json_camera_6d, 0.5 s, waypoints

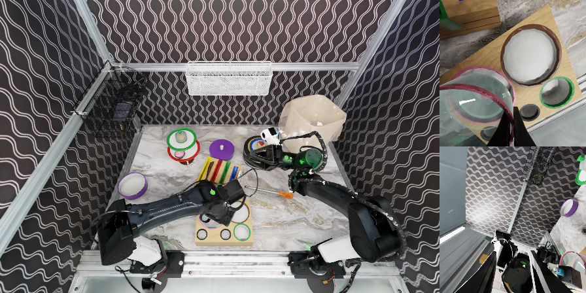R 106 32 663, -98 -12 -14, -18 36 91, 44. L 11 271 759, 16 53 83, 86 35 -38, 4. Camera 870, -1 -63 -77
{"right": {"position": [0.106, 0.032, 0.663], "rotation": [0.063, -0.923, 0.380, -0.176, 0.364, 0.915], "gripper": 0.044}, "left": {"position": [0.011, 0.271, 0.759], "rotation": [0.491, -0.774, 0.400, 0.857, 0.346, -0.382], "gripper": 0.004}}

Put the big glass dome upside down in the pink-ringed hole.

{"right": {"position": [0.106, 0.032, 0.663], "rotation": [0.065, -0.923, 0.379, -0.177, 0.363, 0.915], "gripper": 0.045}, "left": {"position": [0.012, 0.286, 0.777], "rotation": [0.490, -0.775, 0.399, 0.858, 0.347, -0.380], "gripper": 0.000}}
